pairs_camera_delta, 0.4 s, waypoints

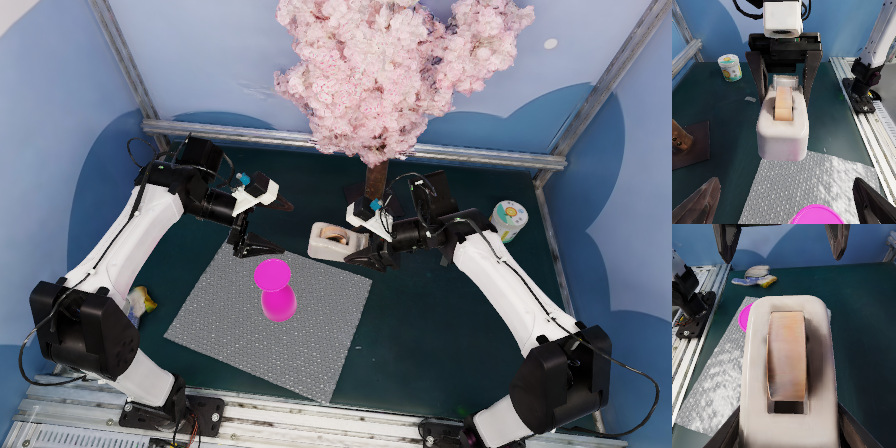R 31 43 761, -87 20 45, 12 -81 58, 58. L -100 6 730, 91 31 28, -10 82 -56, 95. Camera 896, 3 -56 -83

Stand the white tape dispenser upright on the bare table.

R: position x=+0 y=-1 z=-5 rotation rx=+0.6 ry=-0.7 rz=+0.1 grip=-40 | L: position x=+0 y=+0 z=+0 rotation rx=+0.0 ry=+0.1 rz=+0.1 grip=+1
